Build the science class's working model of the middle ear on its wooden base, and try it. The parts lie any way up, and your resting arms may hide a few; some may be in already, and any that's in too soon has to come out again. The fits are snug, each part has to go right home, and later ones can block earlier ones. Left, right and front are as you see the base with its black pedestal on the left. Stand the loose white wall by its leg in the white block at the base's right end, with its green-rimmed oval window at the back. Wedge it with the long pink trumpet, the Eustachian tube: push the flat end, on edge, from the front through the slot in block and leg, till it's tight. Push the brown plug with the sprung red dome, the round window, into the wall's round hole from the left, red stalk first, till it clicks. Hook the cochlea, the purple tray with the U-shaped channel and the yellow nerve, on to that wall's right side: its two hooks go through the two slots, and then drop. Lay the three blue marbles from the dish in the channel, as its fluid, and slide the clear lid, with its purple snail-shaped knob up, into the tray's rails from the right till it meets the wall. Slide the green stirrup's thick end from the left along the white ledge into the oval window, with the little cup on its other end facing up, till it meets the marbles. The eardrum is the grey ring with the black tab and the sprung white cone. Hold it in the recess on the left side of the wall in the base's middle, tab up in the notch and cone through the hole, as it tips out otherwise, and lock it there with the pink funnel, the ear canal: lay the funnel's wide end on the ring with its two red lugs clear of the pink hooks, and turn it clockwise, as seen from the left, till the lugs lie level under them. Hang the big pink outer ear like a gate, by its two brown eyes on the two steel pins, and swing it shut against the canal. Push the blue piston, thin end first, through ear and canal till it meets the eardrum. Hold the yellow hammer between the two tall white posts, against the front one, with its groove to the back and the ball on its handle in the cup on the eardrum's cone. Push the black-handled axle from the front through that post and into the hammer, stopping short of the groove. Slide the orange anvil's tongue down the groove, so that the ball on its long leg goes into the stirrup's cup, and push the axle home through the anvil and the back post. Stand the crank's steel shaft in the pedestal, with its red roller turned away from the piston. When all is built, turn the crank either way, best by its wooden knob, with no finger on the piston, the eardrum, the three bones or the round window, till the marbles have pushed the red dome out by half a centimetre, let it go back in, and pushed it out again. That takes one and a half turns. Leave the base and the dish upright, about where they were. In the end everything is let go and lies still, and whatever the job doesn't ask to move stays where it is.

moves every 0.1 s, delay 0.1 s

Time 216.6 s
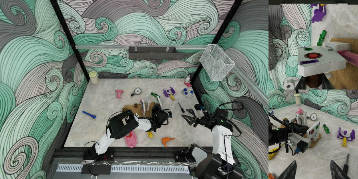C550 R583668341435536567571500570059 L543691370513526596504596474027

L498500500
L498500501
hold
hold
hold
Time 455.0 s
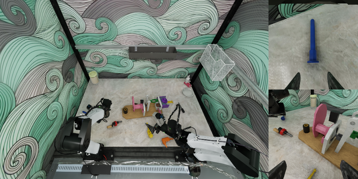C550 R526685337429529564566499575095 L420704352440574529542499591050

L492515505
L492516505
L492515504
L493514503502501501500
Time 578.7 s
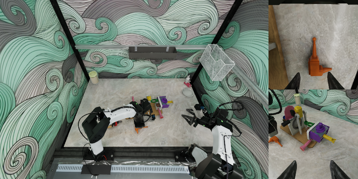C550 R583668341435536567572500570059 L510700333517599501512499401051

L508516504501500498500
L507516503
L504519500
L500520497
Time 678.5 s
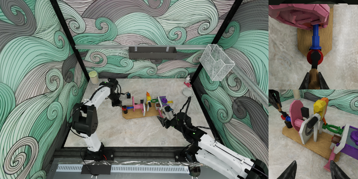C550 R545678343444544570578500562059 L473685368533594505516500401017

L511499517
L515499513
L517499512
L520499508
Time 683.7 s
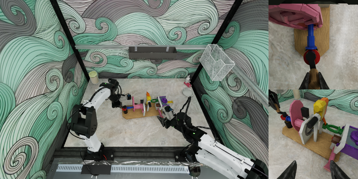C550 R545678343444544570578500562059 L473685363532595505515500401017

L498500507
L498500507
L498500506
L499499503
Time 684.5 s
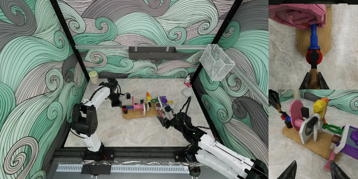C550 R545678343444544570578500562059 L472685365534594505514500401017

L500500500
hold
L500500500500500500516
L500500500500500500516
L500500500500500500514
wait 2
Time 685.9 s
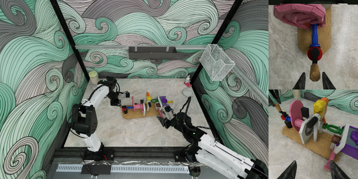C550 R545678343444544570578500562059 L471680365534594505514500401032

L491475495
L495486493
L498495490
L499496492
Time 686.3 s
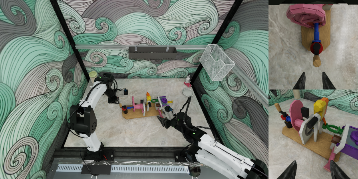C550 R545678343444544570578500562059 L468674366534594506515501401032

L500496495
L500496496
L500496497
L500496498
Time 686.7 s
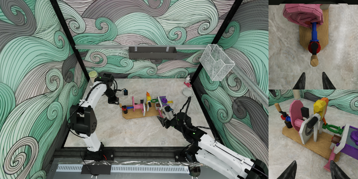C550 R545678343444544570578500562059 L468674365534594504514499401032

L500496498
L500497499
hold
hold
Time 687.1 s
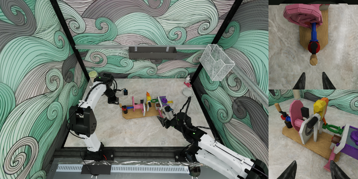C550 R545678343444544570578500562059 L468673364534594505514500401032

hold
hold
hold
hold
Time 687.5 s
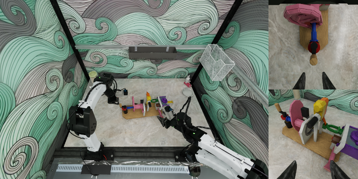C550 R545678343444544570578500562059 L468673364534594505514500401032

hold
hold
hold
hold
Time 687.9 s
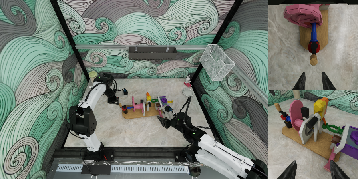C550 R545678343444544570578500562059 L468673364534594505514500401032

hold
hold
hold
hold
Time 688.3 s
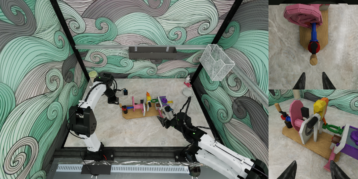C550 R545678343444544570578500562059 L468673364534594505514500401032

done
